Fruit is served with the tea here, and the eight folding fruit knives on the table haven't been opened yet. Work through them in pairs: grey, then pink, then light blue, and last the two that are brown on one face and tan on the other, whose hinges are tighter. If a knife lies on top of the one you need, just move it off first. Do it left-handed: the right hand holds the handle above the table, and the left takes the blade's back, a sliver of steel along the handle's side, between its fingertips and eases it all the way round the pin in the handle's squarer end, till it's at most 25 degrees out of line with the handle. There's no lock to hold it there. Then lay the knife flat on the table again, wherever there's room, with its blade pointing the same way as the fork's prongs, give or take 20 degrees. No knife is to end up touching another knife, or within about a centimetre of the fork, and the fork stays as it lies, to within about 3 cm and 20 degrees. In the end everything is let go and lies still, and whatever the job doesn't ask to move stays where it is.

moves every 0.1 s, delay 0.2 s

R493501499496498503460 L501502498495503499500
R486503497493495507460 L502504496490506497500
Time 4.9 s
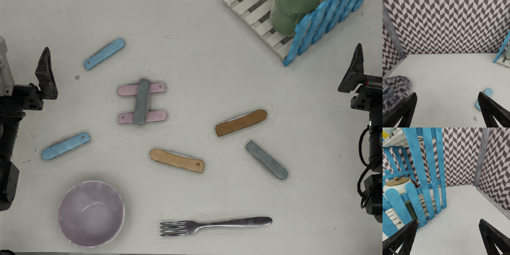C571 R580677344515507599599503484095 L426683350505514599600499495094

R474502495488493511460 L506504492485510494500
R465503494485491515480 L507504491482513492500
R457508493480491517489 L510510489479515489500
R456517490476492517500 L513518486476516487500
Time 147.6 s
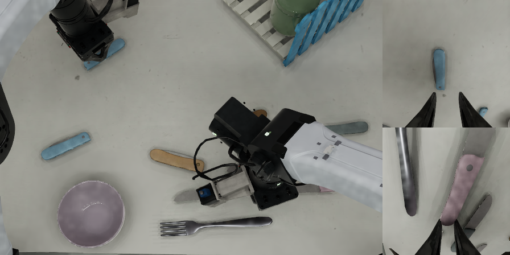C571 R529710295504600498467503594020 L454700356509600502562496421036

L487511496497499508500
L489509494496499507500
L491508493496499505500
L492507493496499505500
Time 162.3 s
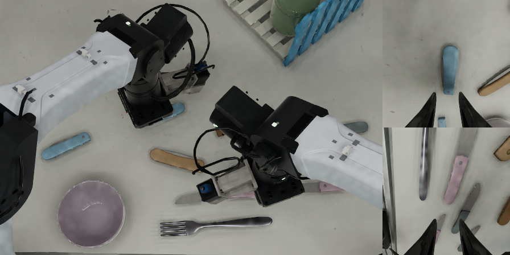C571 R529700295504600498467503594036 L479703328500600500542500409036

L503485516499482484500
R491494510500502500500 L505484525500479481500
R482487519501504501500 L508484529500479479500
R474486528500506500500 L512484530501481480500
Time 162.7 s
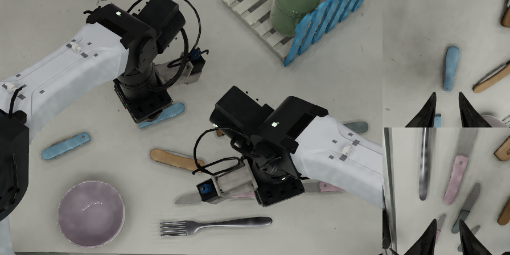C571 R528699295504600498467503594036 L478702329510599496554491416036

R474492529498507499500 L513486528500483481500
R479498526497508497500 L512490525500486483500
R480502525496508497500 L511493525499486484500
R479504526496508497500 L510496526498486484500
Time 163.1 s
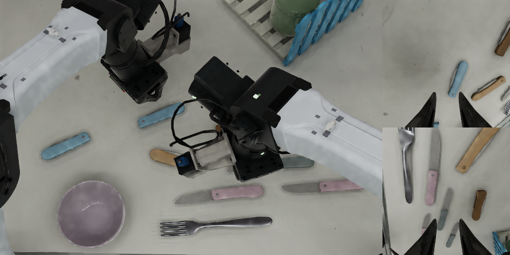C571 R518693306500600502470498595036 L481698337527596500566481427036

R478506526496508497500 L510495527498487484500
R478511526496508497500 L510493529498487484500
R478514526496508497500 L510492530498487483500
R479516525496508497500 L510492529498488483500
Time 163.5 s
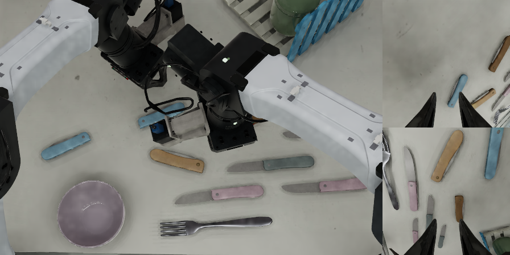C571 R509691316500600502475498597036 L483698344538592501572471438036

R479520525496508497500 L510492529498488483500
R479524525496508497500 L510492530498488483500
R480527524496508497500 L510491530498488483500
R484530519496508497500 L510491532498488481500
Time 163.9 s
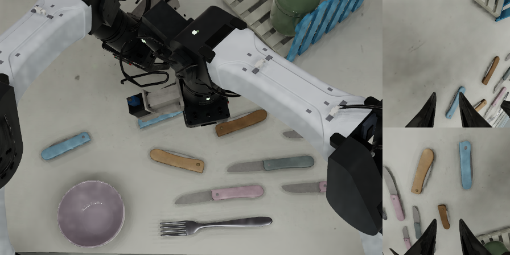C571 R500694326500600502480498598036 L486697351550587503575459448036

R489531514496508497500 L510490532498488481500
R494528509496507497500 L509490529499490482500
R498521504496505498500 L508490527499491483500
R501516501497504498500 L507489524499492484500
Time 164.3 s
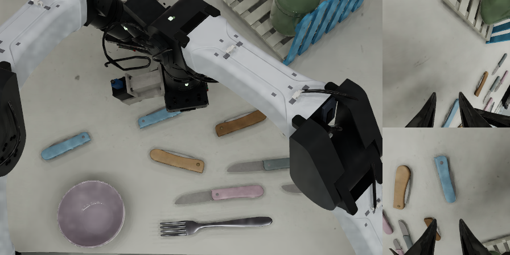C571 R494699333500600502485498599036 L488697359561579506574446460036

R502513499497503498500 L506489523500493485500
R502513499497503498500 L505490521500494487500
R501513499497503498500 L504491519501495488500
R501513499497503498500 L504491518501495488500
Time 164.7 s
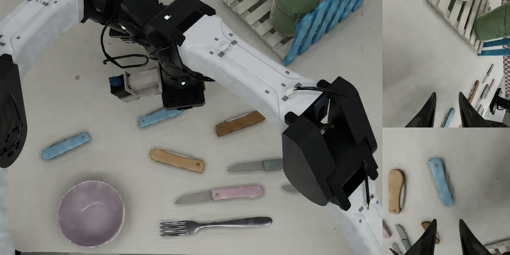C571 R494700333500600501487499599036 L490696363569572508570437468036

R501513499497502498500 L503491517501495488500
R502515498497502498500 L502492517500495488500
R502515498497502498500 L501495513500497491500
R502515498497502498500 L499497509501498493500
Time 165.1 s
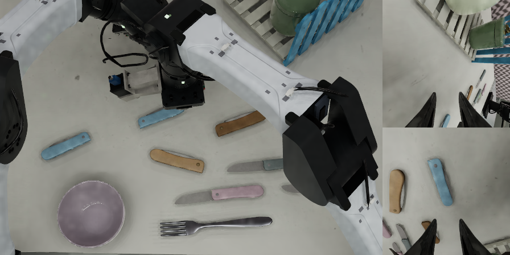C571 R494700334500600502487498599036 L492694367574566511566430472036

R502515498497502498500 L499497507502499495500
R502515498497502498500 L499495507503500496500
R502515498497502498500 L498497506503500497500
R502515498497502498500 L497497505502500497500
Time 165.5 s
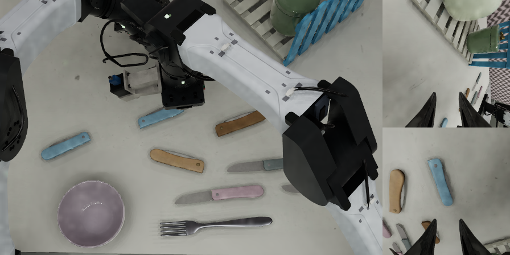C571 R494700334500600502487499599036 L492694368576564512564428474036

R502512499497501499500 L497497505502500497500
R501507499 L497497505502500497500
R500503499 L497497505502500497500
R499502499 L497497505502500497500
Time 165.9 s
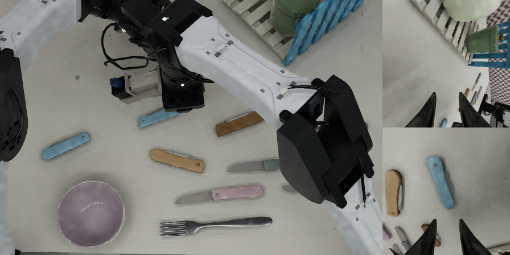C571 R495703333502600499488501599036 L492694368576564511564428474036

R499502499 L497498505502500498500
R499502499 L499499503
R499502499
R499502498
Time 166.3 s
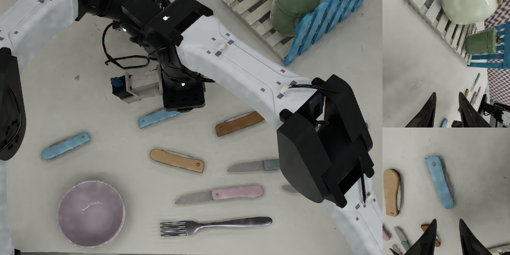C571 R495703334502600499488501599036 L491694369577562513563427474036

R499502499
R499502499
R499502499
R499502499
R499502499
R499508499499501500500
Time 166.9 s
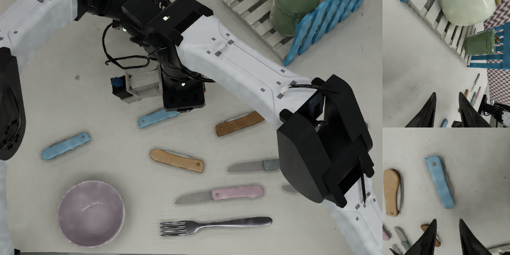C571 R495703334502600500488501599036 L491694369578562513563427474036

R499513500499502500500
R499516501
R499516500
R499514501
R499512501
R498509501
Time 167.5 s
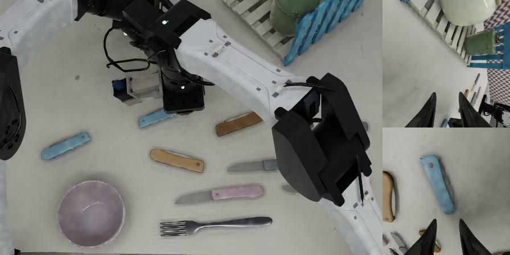C571 R495707333503600499490502599036 L491694369578562513563427473036

R498510500
R499511500
R499509499
R499506500
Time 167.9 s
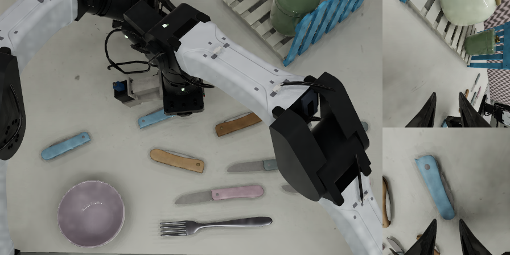C571 R495709334503600499490501599036 L491694369578562513563427473036

R499504500
R499503499
R499503499
R499503499
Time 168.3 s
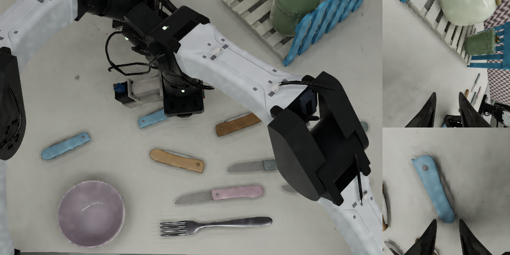C571 R495710334502600499490501599036 L491694369578562513563427473036

R500503499
R500503499
R500503499
R500503499
R500503499
R500503499
R500503499
R500503499
R500503499
R500502499
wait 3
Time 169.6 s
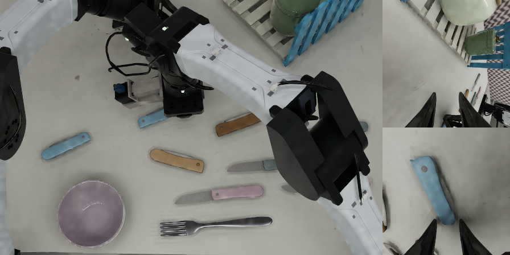C571 R495711334502600499490502599036 L491694369578562513563427473036

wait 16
R500500500500501500464 L499500500500500500485
R500500500500500500464 L500500500500500500485
R500500500500500500481 L500500500500500500491
R500500500500500500481
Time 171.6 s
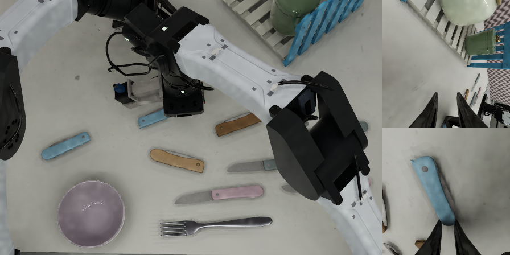C571 R495711334502600499491502600020 L491694369578562513563427473022

R500500500500500500481
hold
R500494500
R500488500
R500473500
R499459501
R500465500
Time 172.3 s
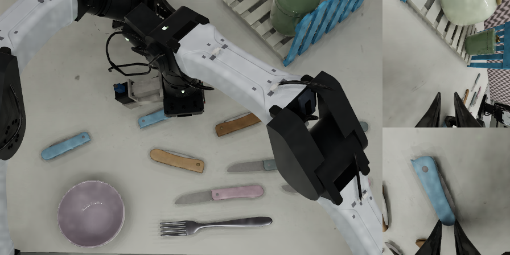C571 R495709334503600498491502600020 L491694369578562513563427473021

R512469494501494500490 L507496490499502494500
R524472488500489499490 L515492479498503489500
R533464486502484501490 L521485469497505486500
R533451491506481505490 L526469467498505483500
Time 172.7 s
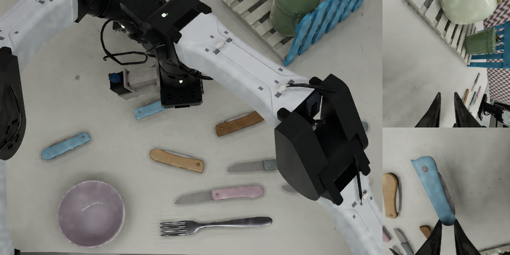C571 R497704332504600496488504599020 L492697366579560510561424475021

R532448492508479506490 L533450469502506481500
R519460497507483506490 L527448481506505484500
R520468496507483505490 L526452481505505485500
R525474493506482503490 L524458478502506486500
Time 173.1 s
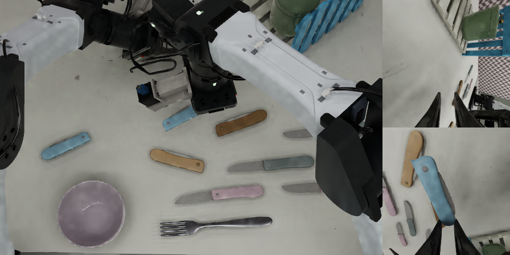C571 R508692329502600499474501597020 L498696355586551502550416479021

R535471489506480503490 L526462469499507486500
R525469494507484504490 L523464475500506488500
R525468495508483504490 L524462474501506488500
R527471493508481503490 L524460473501507488500
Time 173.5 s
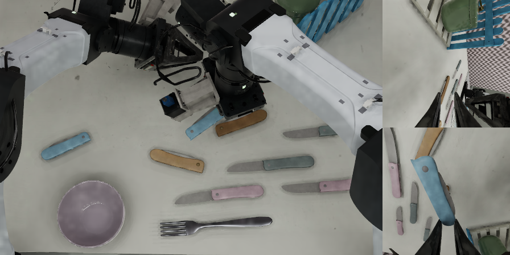C571 R518688325501600500462500592020 L504692346591542495540411480021

R535473488507479502490 L526459467500508487500
R527476492506483502490 L522463475501507489500
R526475493507483502490 L523463474500507489500
R526477491507481501490 L524463473499508489500
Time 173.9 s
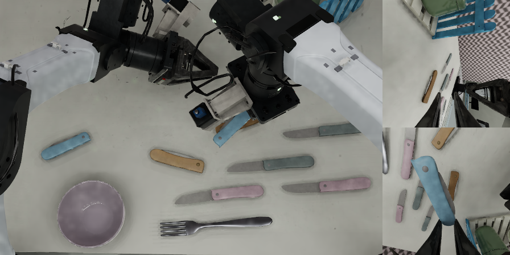C571 R527682323498600504449496586020 L510687337593534487531407481021

R532478487506479500490 L527463466498509489500
R524479492506483500490 L522465474500508490500
R517481493506485500490 L521465475500508490500
R512487493504487499490 L520465478500508490500
